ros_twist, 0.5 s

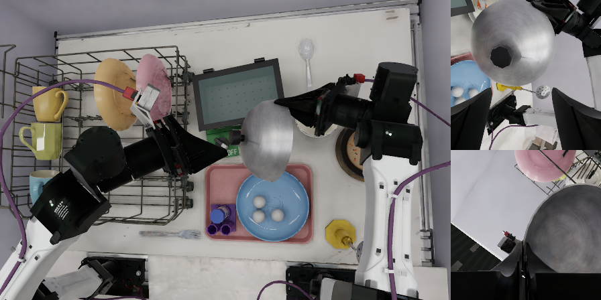R 426 -208 290, 39 87 -32, -76 10 -65, 3. L 333 -75 343, 42 -77 -48, -8 -55 83, 71. Camera 288 -206 876, 8 19 -98, 0 -98 -19

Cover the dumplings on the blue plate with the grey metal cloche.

right_twist: {linear: {x: -0.001, y: -0.001, z: -0.001}, angular: {x: 0.01, y: 0.01, z: 0.00}}
right_gripper: {position: 0.000}
left_twist: {linear: {x: 0.001, y: 0.001, z: 0.000}, angular: {x: 0.00, y: 0.00, z: 0.00}}
left_gripper: {position: 0.072}
